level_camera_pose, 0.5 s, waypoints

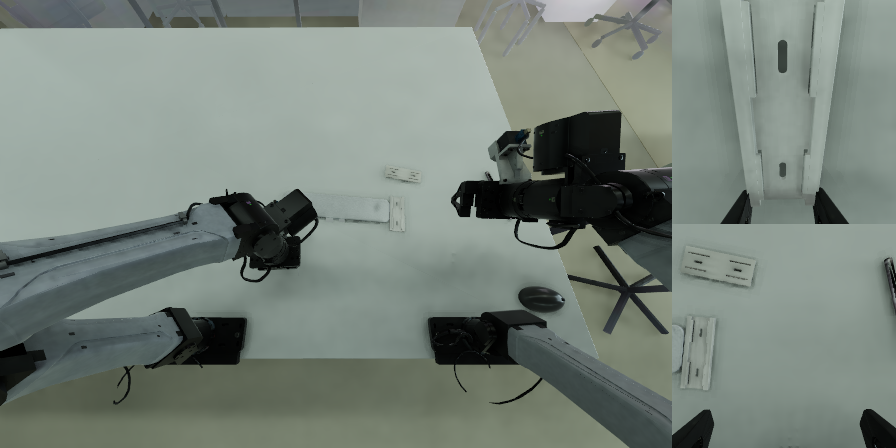R 301 406 211, 1 89 46, 100 0 -2, 94. L -130 525 107, -2 100 -2, 100 2 5, 40. Camera 558, 0 93 36, 100 0 0
R575601303501589546600500498094 L468631277498600498600502505040

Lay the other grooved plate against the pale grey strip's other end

R575601303501589545600500498095 L455629297499600500600501494000
